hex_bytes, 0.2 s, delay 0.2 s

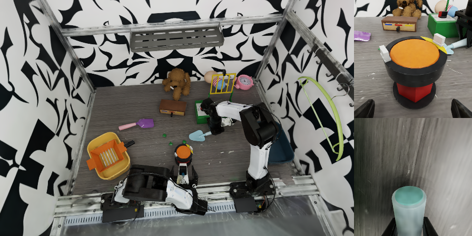R 199 919 521, 13 99 6, 28 2 -96, 26. L 13 870 290, 2 26 97, 100 0 -2, 85. Camera 940, -2 83 56, 100 2 0

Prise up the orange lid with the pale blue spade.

8067FB74580A7FE8016BD7D98098BE8217F97F601B
